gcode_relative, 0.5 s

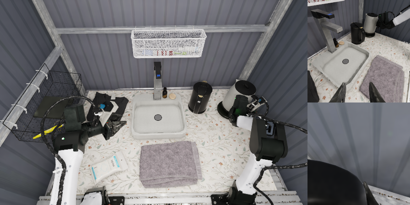R 446 -531 140, 38 -89 -25, -92 -35 -15, 15. L 258 194 323, 53 -77 -35, -82 -57 2, 37. Camera -124 64 888, 64 -1 -77, -2 -100 -1

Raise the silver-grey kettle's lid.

T1 G91 G1 X-18.2 Y17.3 Z45.8 A-1.7 B1.6 C11.3 S0.0
T2 G91 G1 X0.0 Y0.0 Z0.0 A0.0 B0.0 C0.0 S36.5
